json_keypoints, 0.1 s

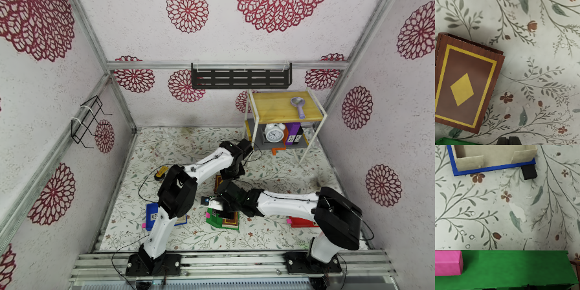R 202 66 75, 24 55 -80, 97 -10 22, 25. L 332 -11 92, 13 -7 -99, 24 -97 10, 0. Camera -122 64 880, 64 -1 -77, -2 -100 0
{"right": {"points": [173.9, 0.4, 171.2, 180.5, 68.4, 70.1, 223.8, 64.1, 79.8]}, "left": {"points": [316.2, -2.6, 211.0, 334.6, -20.7, 93.4, 329.7, -1.4, 91.4]}}

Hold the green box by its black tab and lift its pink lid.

{"right": {"points": [172.8, 29.4, 155.9, 181.9, 88.6, 49.6, 224.3, 83.2, 59.3]}, "left": {"points": [316.3, -2.6, 211.0, 334.5, -20.7, 93.4, 329.7, -1.4, 91.4]}}
